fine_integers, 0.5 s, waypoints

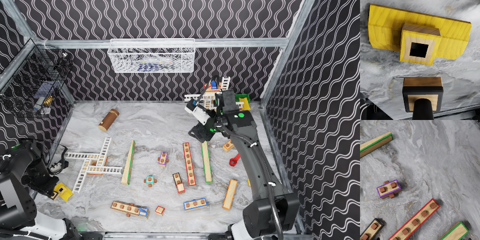R 360 -159 280, 41 56 -72, 82 -58 2, 70. L 170 440 87, -26 9 -96, -37 -93 1, 18. Camera -101 -108 914, 62 1 -79, 1 -100 -1
35974,-15895,28000,-23443,-12218,-9596,6953,17014,43992,8695,-30183,5745,4242,1802

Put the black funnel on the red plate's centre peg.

35975,-15892,28010,-23443,-12204,-9602,6958,28962,33444,13408,-30937,1734,4168,0
